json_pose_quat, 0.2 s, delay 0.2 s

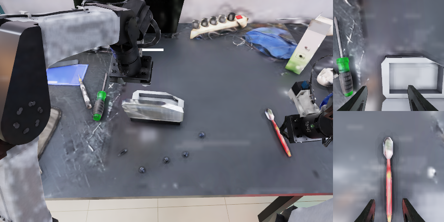R 288 -353 59, 49 5 -87, 10 -100 0, 40. L 421 73 116, 35 -3 -94, -11 -99 -1, 60. Camera -65 0 571, 64 -3 -77, -2 -100 2
{"right": {"position": [0.288, -0.353, 0.059], "rotation": [0.011, -0.965, -0.048, -0.257], "gripper": 0.040}, "left": {"position": [0.421, 0.073, 0.116], "rotation": [0.006, 0.982, -0.057, 0.178], "gripper": 0.060}}

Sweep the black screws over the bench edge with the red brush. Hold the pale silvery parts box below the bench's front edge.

{"right": {"position": [0.286, -0.354, 0.031], "rotation": [0.012, -0.966, -0.049, -0.255], "gripper": 0.039}, "left": {"position": [0.418, 0.074, 0.057], "rotation": [0.005, 0.983, -0.056, 0.175], "gripper": 0.059}}
